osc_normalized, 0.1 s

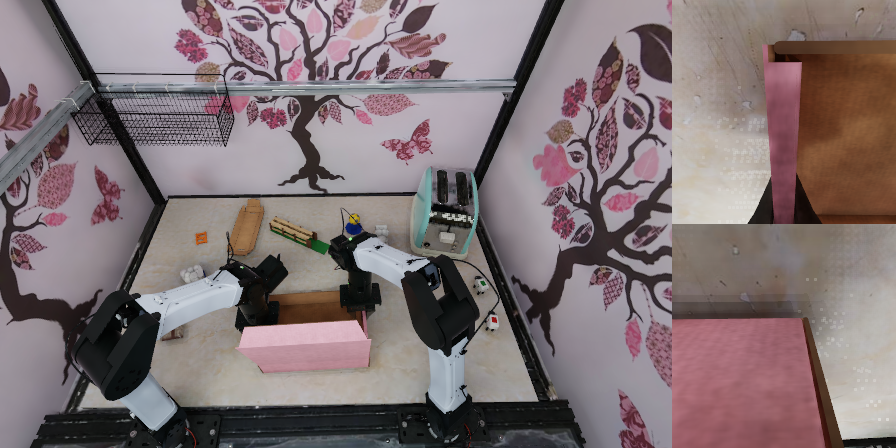R 253 -133 47, -20 -4 -98, 1 -100 4, 26. L 224 119 41, 0 -4 -100, 1 -100 4, 9. Camera -143 -54 879, 65 -2 -76, -3 -100 0

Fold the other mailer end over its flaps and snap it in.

[0.001, 0.003, 0.035, 0.036, -0.056, 0.058, 0.45, -0.002, 0.002, -0.002, -0.007, 0.001, -0.001, 1.00]
